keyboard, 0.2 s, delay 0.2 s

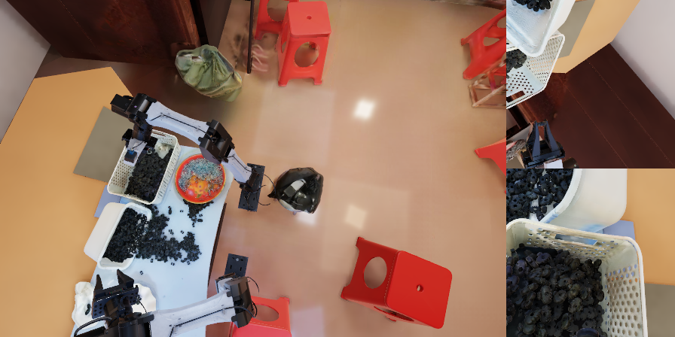R -419 865 302, -42 71 -57, -91 -36 22, 22. L -397 760 -80, -58 47 66, -75 -62 -21, 47. Camera 1115, 0 96 29, 100 0 0

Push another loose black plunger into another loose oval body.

R> a7 f14 w15 i3 e1 l2 x22
